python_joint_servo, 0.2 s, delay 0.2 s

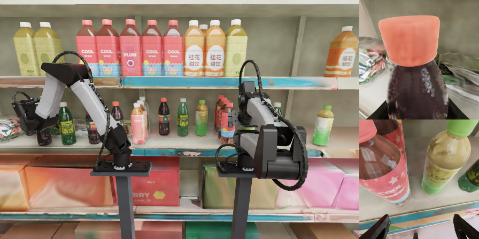R joints -3 8 20 -49 7 1, 177 -261 129, 79 -16 -59, -16 -98 5, 86. L joints 78 119 59 45 51 14, 233 686 121, 89 42 -17, 43 -90 -2, 62. Camera -654 8 391, 96 1 -28, 1 -100 0
right.servo_j([-0.059, 0.135, 0.349, -0.852, 0.120, 0.018])
right.gripper.move(0.086)
left.servo_j([1.359, 2.085, 1.026, 0.778, 0.894, 0.239])
left.gripper.move(0.062)

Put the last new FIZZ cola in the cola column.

right.servo_j([-0.915, 0.291, 0.199, -0.319, -0.681, -0.446])
left.servo_j([1.502, 1.511, 0.612, 0.476, 0.878, 0.407])
left.gripper.move(0.021)
